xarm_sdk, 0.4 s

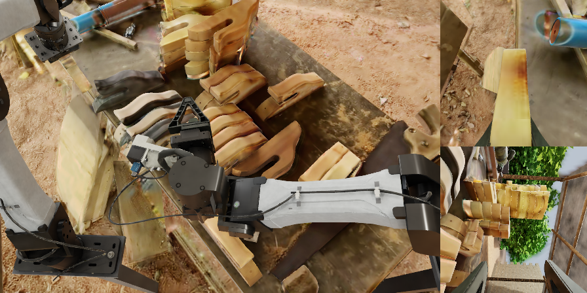R 229 170 177, 99 16 -1, 0 6 100, 63. L 461 522 93, 38 37 -85, 67 -74 -2, 29. Camera -97 95 657, 47 3 -88, 4 -100 -2
right.set_servo_cartesian([228.8, 169.8, 177.2, 90.8, 3.3, 99.5])
right.set_gripper_position(578)
left.set_servo_cartesian([461.0, 522.1, 93.3, -178.9, -32.0, 41.8])
left.set_gripper_position(264)

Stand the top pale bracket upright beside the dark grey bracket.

right.set_servo_cartesian([224.7, 171.3, 196.7, 90.2, 1.5, 100.5])
right.set_gripper_position(584)
left.set_servo_cartesian([473.3, 517.1, 91.5, -180.7, -32.0, 43.0])
left.set_gripper_position(0)
